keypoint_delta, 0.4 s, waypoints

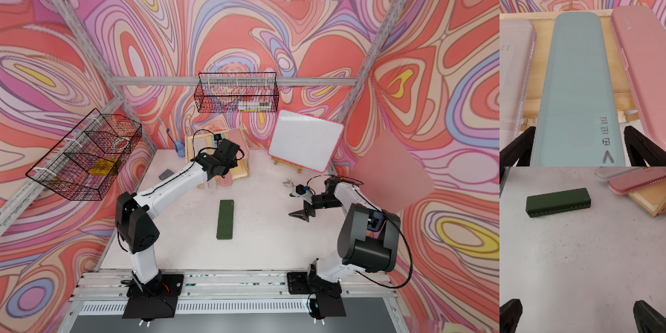R 186 666 326, -82 56 15, 20 3 98, 92. L -132 563 508, -16 60 78, 98 0 20, 83. Camera 795, 0 77 63, 100 0 0

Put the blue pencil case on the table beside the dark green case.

R498496500497495497498492506 L502501500456500492535499507
